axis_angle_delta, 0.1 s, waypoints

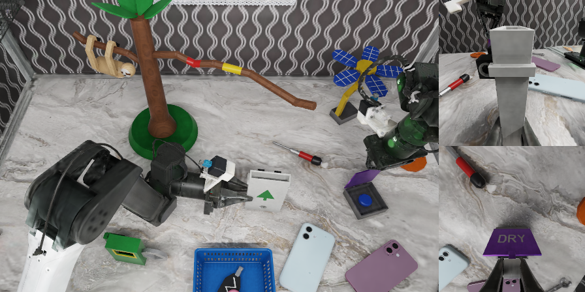R 372 -328 117, 15 5 -99, 28 -96 -1, 18. L 329 -62 59, -12 -99 -7, -99 12 -1, 20. Camera 0 4 714, 57 0 -82, 0 -100 1

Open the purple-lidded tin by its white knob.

right position: 2.7 0.7 -0.2; rotation: -0.05 -0.61 -0.79 1.4; gripper: 0.8
left position: 0.0 0.0 0.0; rotation: 0.62 0.64 0.45 0.7; gripper: 0.0
